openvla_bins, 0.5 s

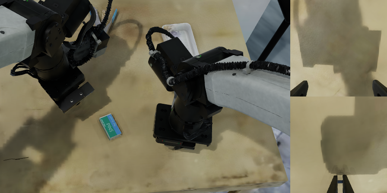R 56 93 755, -13 53 84, 98 16 5, 8. L -161 -23 749, -2 32 95, 65 72 -23, 93. Camera 703, 14 -50 -85

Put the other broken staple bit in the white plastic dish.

137 73 125 150 124 134 10 128 128 128 128 128 128 254
